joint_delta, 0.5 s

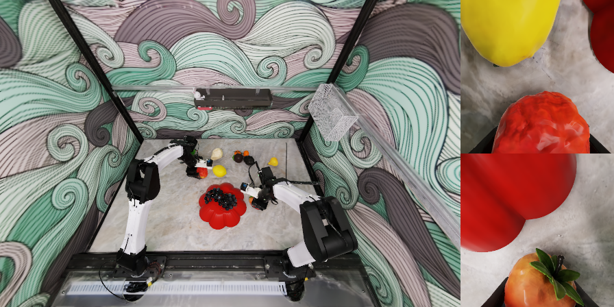R joints 15 91 47 -34 -12 -48, 274 -194 27, 15 25 -96, 90 -43 3, 55. L joints -16 137 114 -61 19 79, 451 113 31, 1 -34 -94, -99 11 -5, 75. Camera -58 -62 799, 65 0 -76, 0 -100 0

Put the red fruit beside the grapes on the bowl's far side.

R500500500500500500496 L502439441498500503484
